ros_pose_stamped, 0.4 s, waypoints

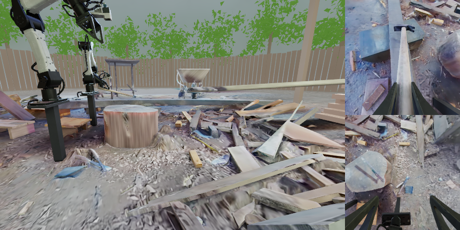R 278 -323 589, 48 -2 -88, -2 -100 2, 94. L 93 494 314, 73 9 -68, 14 -99 1, 26. Camera 523 -1158 404, 12 97 -22, 99 -12 0
right_pose: {position: {x: 0.2776, y: -0.3228, z: 0.5885}, orientation: {x: 0.969, y: -0.007, z: 0.245, w: 0.011}}
right_gripper: {position: 0.0940}
left_pose: {position: {x: 0.0925, y: 0.4936, z: 0.3139}, orientation: {x: -0.913, y: -0.064, z: -0.402, w: 0.023}}
left_gripper: {position: 0.0257}

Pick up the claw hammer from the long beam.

right_pose: {position: {x: 0.2775, y: -0.3228, z: 0.5886}, orientation: {x: 0.969, y: -0.007, z: 0.245, w: 0.011}}
left_pose: {position: {x: 0.1359, y: 0.5082, z: 0.2957}, orientation: {x: -0.897, y: -0.079, z: -0.434, w: 0.032}}
left_gripper: {position: 0.0000}
